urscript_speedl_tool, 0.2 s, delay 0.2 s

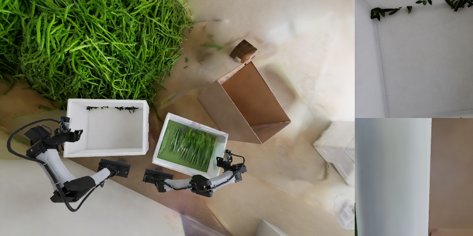R 482 1020 -224, -1 96 27, 95 9 -29, 23. L -529 874 5, 5 92 39, 99 -1 -12, 64. Camera 1232, 13 99 11, 99 -13 0

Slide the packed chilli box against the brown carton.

speedl(in_tool([0.000, 0.000, 0.000, 0.00, 0.00, 0.00]), a=5) # right
rq_move(255) # right
speedl(in_tool([0.077, 0.259, 0.029, -0.02, -0.06, 0.11]), a=5) # left
rq_move(77) # left
